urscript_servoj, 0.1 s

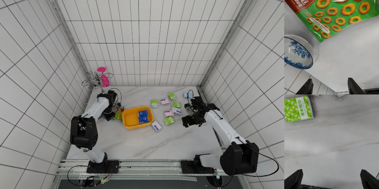R joints 5 76 62 -67 1 -9, 248 -285 141, 16 0 -99, 24 -97 4, 93. L joints -6 97 76 -69 -18 36, 307 321 119, 3 30 -95, -68 -70 -24, 56. Camera -120 48 890, 65 1 -76, 0 -100 -1
servoj([0.0946, 1.3322, 1.0871, -1.1651, 0.0206, -0.1554]) # right
rq_move(0) # right
servoj([-0.1101, 1.6998, 1.3230, -1.2001, -0.3080, 0.6254]) # left
rq_move(101) # left

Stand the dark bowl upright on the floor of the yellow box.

servoj([-0.0006, 1.6635, 1.2203, -1.0199, -0.3705, 1.0079]) # left
rq_move(120) # left
